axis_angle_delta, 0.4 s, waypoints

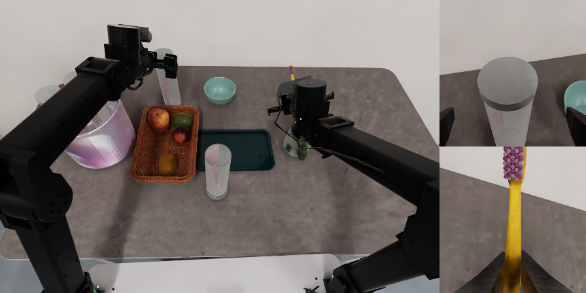R 498 -250 197, 89 -14 -43, 0 -95 32, 11. L 587 156 252, 84 -19 -50, -22 -97 -1, 87. Camera 12 8 700, 53 -4 -85, -5 -100 2

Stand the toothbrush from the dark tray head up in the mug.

right position: -5.4 -7.8 1.9; rotation: 0.58 -0.55 -0.60 34.6; gripper: 0.0
left position: 0.1 0.1 -0.5; rotation: -0.01 0.73 0.69 0.9; gripper: 8.8
